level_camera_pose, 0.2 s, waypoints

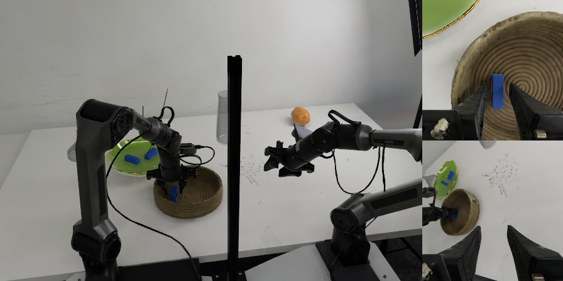R 163 610 895, -45 74 50, 88 48 8, 42. L -128 718 956, 1 96 28, 100 -1 0, 35. Camera 747, -1 50 87, 100 2 0
R541652474455574550588548508042 L468679489501596528600499500035

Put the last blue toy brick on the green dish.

L468681489500596527600500500036
